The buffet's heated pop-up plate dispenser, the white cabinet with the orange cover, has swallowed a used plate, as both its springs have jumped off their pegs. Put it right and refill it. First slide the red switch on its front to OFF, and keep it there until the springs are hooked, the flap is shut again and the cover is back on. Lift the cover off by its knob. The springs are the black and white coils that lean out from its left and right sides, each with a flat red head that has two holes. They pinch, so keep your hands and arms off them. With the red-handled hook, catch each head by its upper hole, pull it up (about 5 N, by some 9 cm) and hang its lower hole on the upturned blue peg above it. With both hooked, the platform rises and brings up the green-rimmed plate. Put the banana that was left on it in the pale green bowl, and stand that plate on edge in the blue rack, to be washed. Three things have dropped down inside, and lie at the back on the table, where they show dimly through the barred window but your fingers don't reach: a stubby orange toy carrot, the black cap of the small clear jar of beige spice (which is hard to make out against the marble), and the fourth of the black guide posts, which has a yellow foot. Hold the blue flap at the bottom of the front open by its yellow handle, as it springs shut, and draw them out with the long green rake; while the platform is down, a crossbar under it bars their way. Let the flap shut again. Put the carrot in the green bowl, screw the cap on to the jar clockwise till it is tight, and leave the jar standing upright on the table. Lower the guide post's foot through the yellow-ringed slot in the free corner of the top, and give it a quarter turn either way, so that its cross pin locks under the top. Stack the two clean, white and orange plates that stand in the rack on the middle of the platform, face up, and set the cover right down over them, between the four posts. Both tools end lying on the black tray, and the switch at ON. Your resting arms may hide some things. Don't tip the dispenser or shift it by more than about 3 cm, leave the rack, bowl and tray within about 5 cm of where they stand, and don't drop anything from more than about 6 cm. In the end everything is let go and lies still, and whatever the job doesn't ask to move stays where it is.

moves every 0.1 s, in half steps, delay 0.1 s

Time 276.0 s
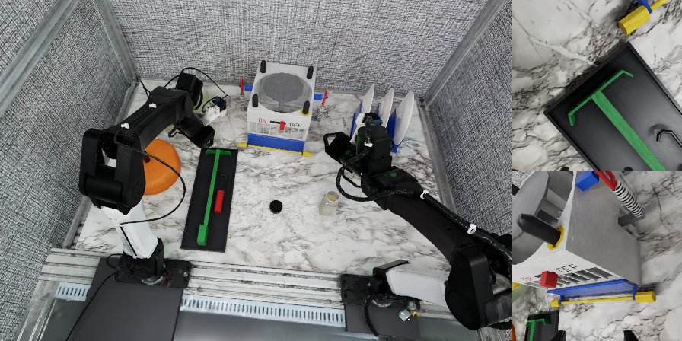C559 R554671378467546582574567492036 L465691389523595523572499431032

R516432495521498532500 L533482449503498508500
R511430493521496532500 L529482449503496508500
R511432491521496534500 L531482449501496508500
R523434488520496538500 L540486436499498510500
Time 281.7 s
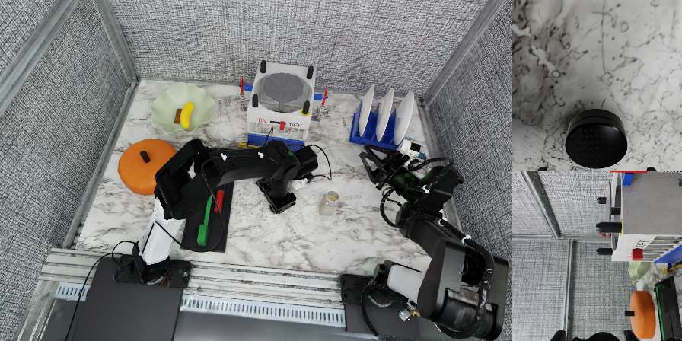C559 R572663364436500577500600500036 L516711346501600500550500413057

L500538500
L498540498
L496542498
L498540500
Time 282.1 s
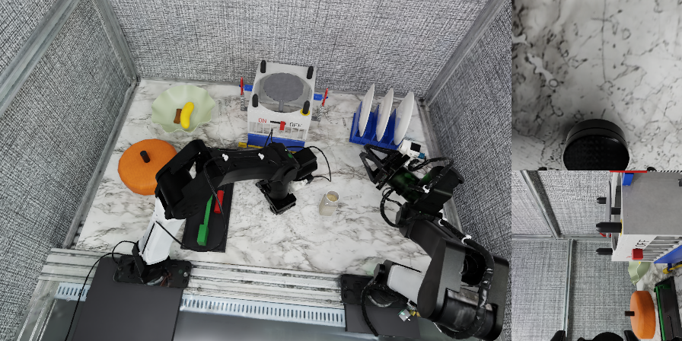C559 R572663364436500577500600500036 L516714346501600501550500413057

L498538500
L498532500
L496528498
L496524498
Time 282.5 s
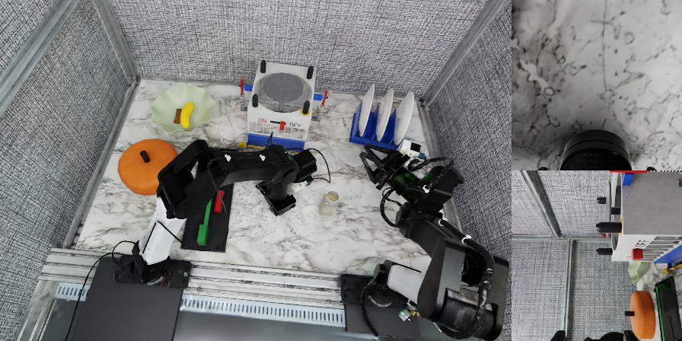C559 R572663364436500577500600500036 L517715346501600501550500413057

L496524498
L496524498496500504500
L496524496496500504500
L496520496
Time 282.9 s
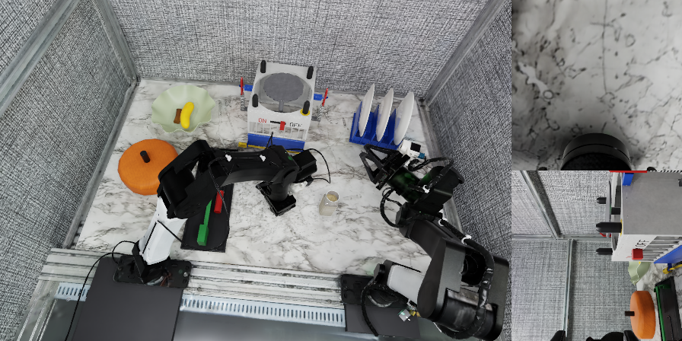C559 R572663364436500577500600500036 L517717346501600500550500413057

L496512496
L500504500
hold
hold
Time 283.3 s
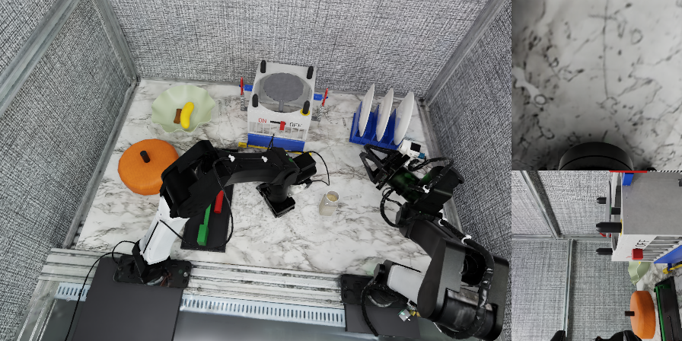C559 R572663364436500577500600500036 L516718346499600500550500413057

L502460498500500500517
L500422498500500500517
L510396495509494489509
L515382489520490480500
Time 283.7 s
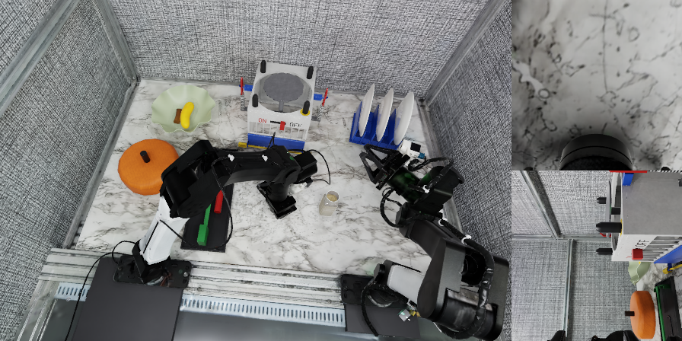C559 R572663364436500577500600500036 L517714346499600500550500414074

L518392478529484471500
L522410474535482467500
L526434478539478464500
L535444489543474462500
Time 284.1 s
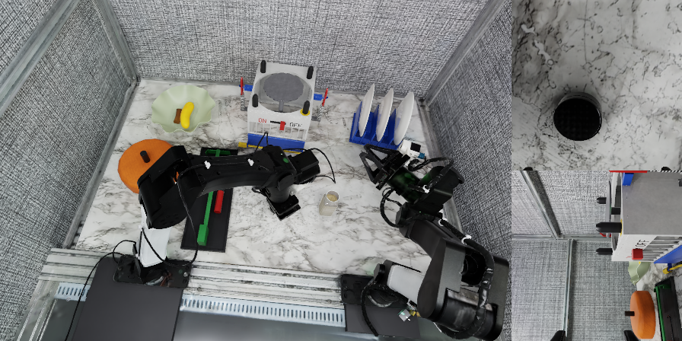C559 R572663364436500577500600500036 L518702340511599513555505416074

L544444494544474458500
L550438495546472454500
L552436495548472451500
L552434495548470449500
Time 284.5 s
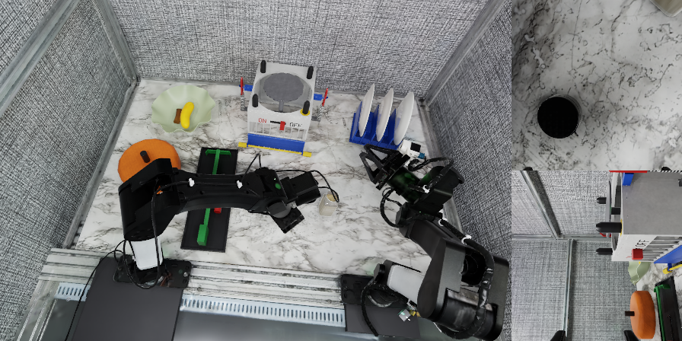C559 R572663364436500577500600500036 L522700335522592532562512423074

L552438495548470449500
L552438495547468447500
L550438495547468445500
L550436493547468445500
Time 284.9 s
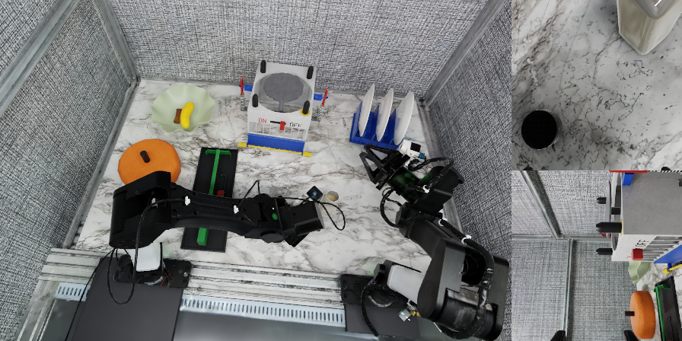C559 R572663364436500577500600500036 L528698329533579552570516431074

L548436494545468446500
L545440492545468446500
L541452490545468448500
L535458489546468450500
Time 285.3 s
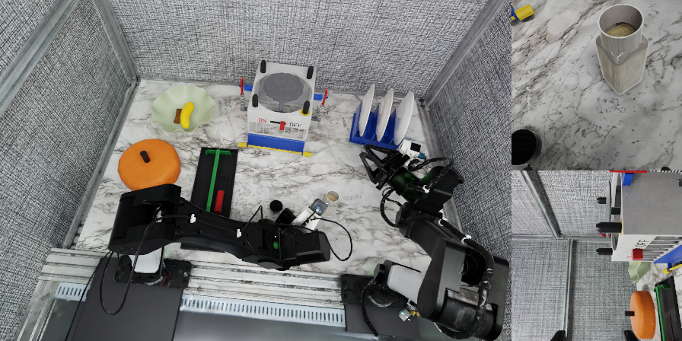C559 R572663364436500577500600500036 L536694324542559569579514441074

L535454487546468450500
L533446485543468448500
L529458487542470450500
L529468491538472450500
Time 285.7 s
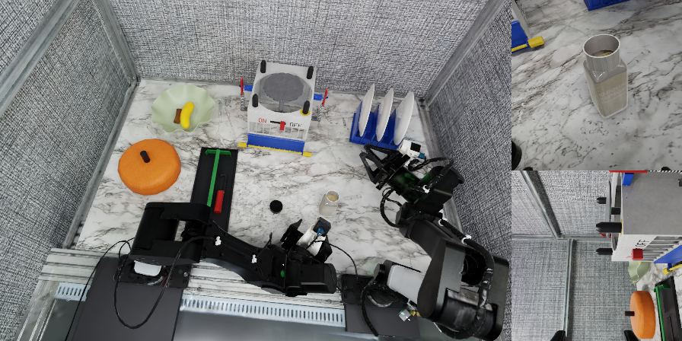C559 R572663364436500577500600500036 L541695320543536583586512450074

L524492502526478459500
L517506510517482468500
L509500513510488477500
L507500515507492483500
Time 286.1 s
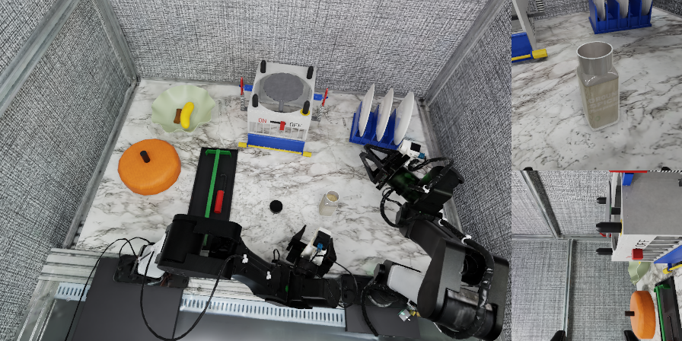C559 R572663364436500577500600500036 L544700319541523588590505457074

L506502518507492487500
L506510522505494491500
L502510522505492493500
L500502524505494493500
